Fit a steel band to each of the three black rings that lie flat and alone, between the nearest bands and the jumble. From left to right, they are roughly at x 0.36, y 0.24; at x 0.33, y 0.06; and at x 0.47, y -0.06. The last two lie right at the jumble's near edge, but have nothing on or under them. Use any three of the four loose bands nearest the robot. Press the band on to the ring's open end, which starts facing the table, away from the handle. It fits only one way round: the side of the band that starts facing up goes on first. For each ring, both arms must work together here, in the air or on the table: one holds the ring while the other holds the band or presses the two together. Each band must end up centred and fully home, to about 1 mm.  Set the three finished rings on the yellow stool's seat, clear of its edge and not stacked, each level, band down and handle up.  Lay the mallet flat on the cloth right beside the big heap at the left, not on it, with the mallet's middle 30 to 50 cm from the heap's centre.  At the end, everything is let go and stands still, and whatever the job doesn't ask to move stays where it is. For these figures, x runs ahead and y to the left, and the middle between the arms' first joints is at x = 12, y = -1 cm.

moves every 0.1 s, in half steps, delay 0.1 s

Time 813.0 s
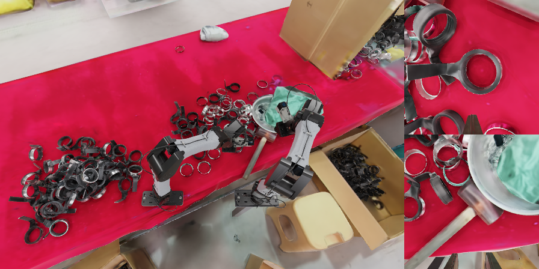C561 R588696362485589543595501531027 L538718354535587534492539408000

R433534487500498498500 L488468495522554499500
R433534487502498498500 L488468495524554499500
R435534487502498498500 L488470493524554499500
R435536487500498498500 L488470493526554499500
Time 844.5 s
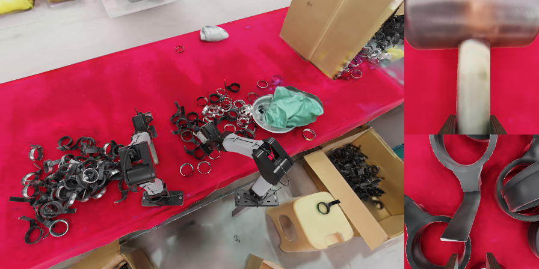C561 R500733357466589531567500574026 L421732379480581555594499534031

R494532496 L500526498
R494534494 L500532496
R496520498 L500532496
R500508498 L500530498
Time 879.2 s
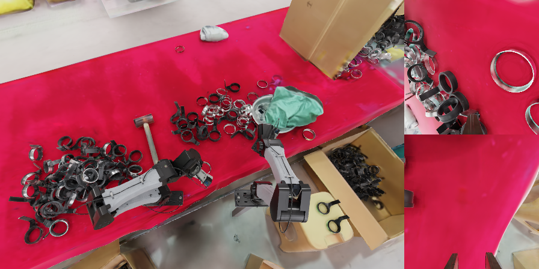C561 R577725349528590534580498439026 L498714327548575545445566450000

R432474533504488498500
R430476533504488498500
R426478534504486498500
R426480530504486498500
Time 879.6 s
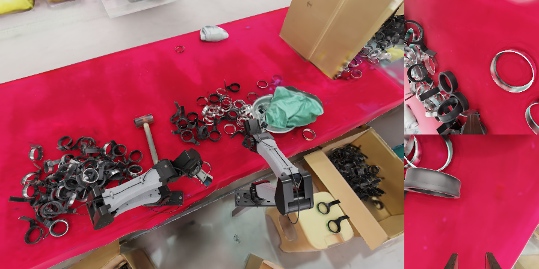C561 R565723355524590537585499448026 L498714327548575545445566450000

R426480530504484496500
R424480528504484496500
R424482528504482496500
R424484528502482498500
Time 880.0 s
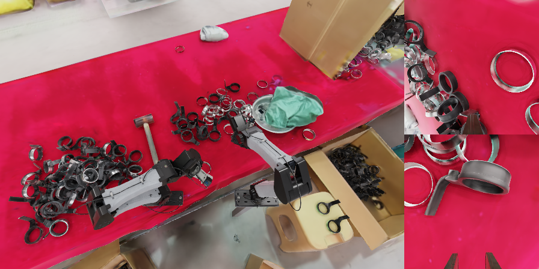C561 R551721361520590540590499457026 L498714327548575545445566450000

R424484530502482498500
R422484530504482498500
R424496532504480498500
R426508534504480498500
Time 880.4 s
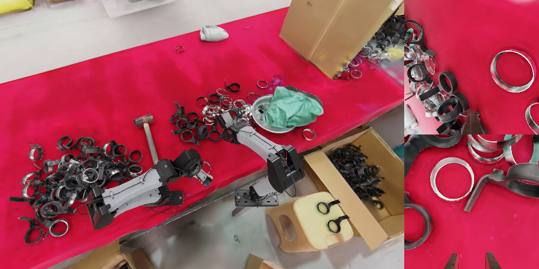C561 R538721366516590541594499467026 L498714327548575545445566450000

R432512535504482498500
R451506522502484498500
R465510518504488498500
R473514519504488498500
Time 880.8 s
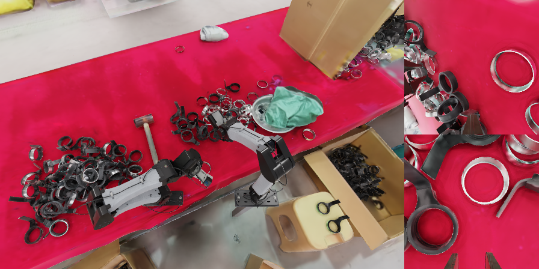C561 R529725371513590542596499473026 L498714327548575545445566450000

R475518515502490498500
R479516511502490498500
R482504507502490498500
R486504503502492498500
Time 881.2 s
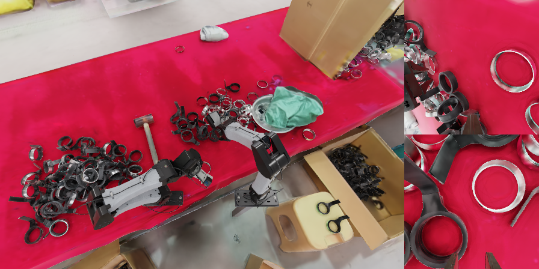C561 R526729374512589543597499475026 L498714327548575545445566450000

R488506501502492498500
R490510501502492498500
R492514500500492498500
R496518496498494496500
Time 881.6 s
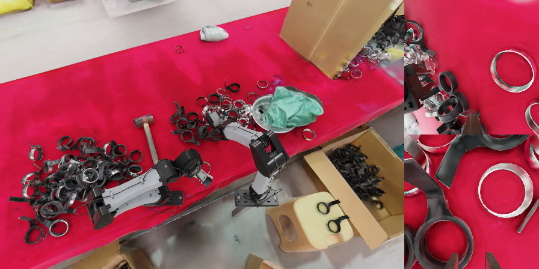C561 R525730376511589545597500476026 L498714327548575545445566450000

R498518492496494496500
R501514490496494496500
R501508490498494498500
R501506490498494498500
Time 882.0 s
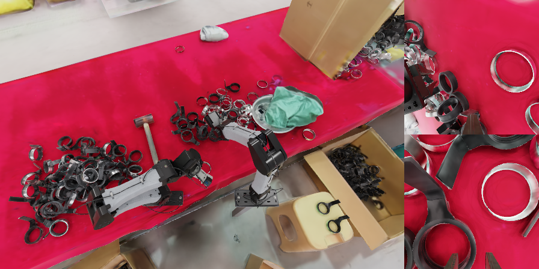C561 R525732376511589545597500477026 L498714327548575546445566450000

R503506488498494496500
R503508486496496496500
R503506488
R500502492
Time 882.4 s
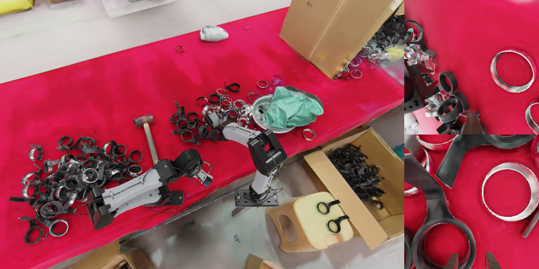C561 R525732376511589545597499478026 L498714327548575546445566450000

R500502492
R498500494
R500500496
hold
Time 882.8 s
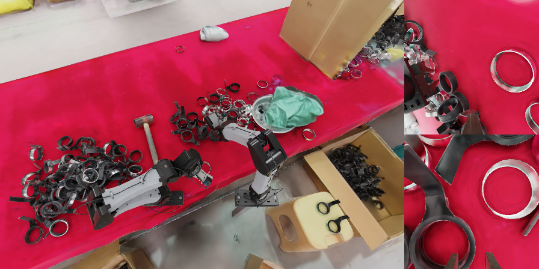C561 R525733375511589544598498479026 L498714327548575546445566450000

hold
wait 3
R500506502
R500512504
R502516506
